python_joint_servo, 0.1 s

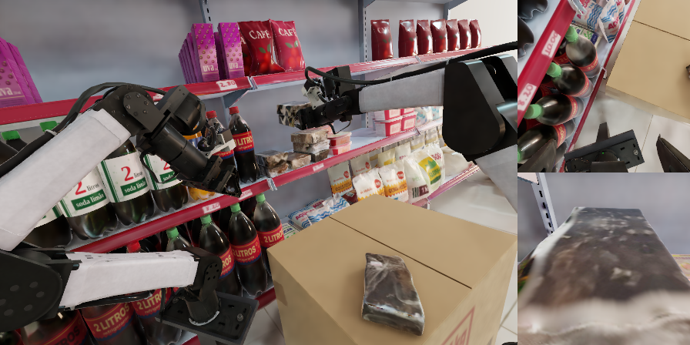R joints 39 126 123 -9 -7 -2, 502 129 746, 68 71 -19, 72 -69 1, 72. L joints -16 36 66 -85 1 2, 121 263 659, 55 -18 -82, -31 -95 0, 92. Camera -252 -8 827, 87 40 -30, 36 -92 -18
right.servo_j([0.677, 2.192, 2.154, -0.158, -0.121, -0.039])
right.gripper.move(0.072)
left.servo_j([-0.280, 0.628, 1.156, -1.492, 0.021, 0.030])
left.gripper.move(0.092)

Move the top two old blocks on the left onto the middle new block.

right.servo_j([0.698, 2.266, 2.097, -0.091, -0.133, -0.043])
right.gripper.move(0.031)
